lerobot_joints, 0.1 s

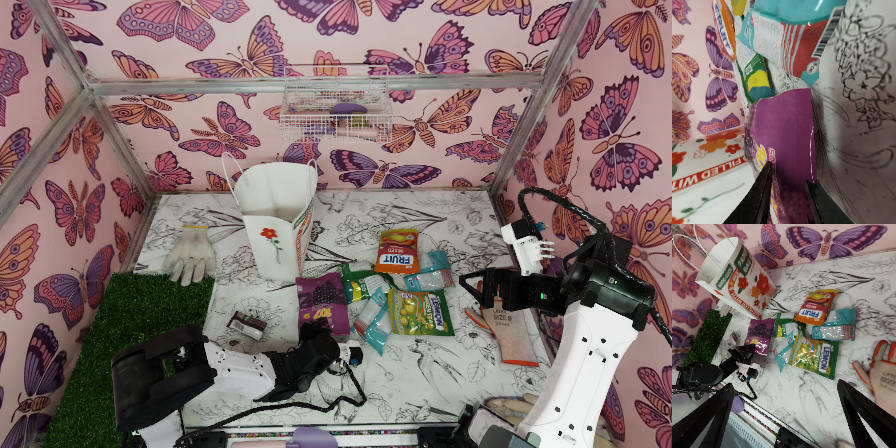R joints -34 66 83 -90 -49 -35, 223 -303 315, 59 52 -62, 30 -85 -42, 94. L joints -67 102 37 23 -41 61, 255 2 43, 82 -24 -52, -49 16 -86, 27. Camera -112 -30 898, 63 -1 -78, -2 -100 0
{"right_j1.pos": -33.7, "right_j2.pos": 65.9, "right_j3.pos": 83.2, "right_j4.pos": -89.7, "right_j5.pos": -49.1, "right_j6.pos": -34.5, "right_grip.pos": 100, "left_j1.pos": -66.7, "left_j2.pos": 102.0, "left_j3.pos": 37.2, "left_j4.pos": 23.0, "left_j5.pos": -41.1, "left_j6.pos": 60.8, "left_grip.pos": 28}

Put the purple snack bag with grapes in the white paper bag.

{"right_j1.pos": -33.7, "right_j2.pos": 65.9, "right_j3.pos": 83.2, "right_j4.pos": -89.7, "right_j5.pos": -49.1, "right_j6.pos": -34.5, "right_grip.pos": 100, "left_j1.pos": -67.8, "left_j2.pos": 98.5, "left_j3.pos": 36.9, "left_j4.pos": 20.2, "left_j5.pos": -41.0, "left_j6.pos": 58.4, "left_grip.pos": 21}
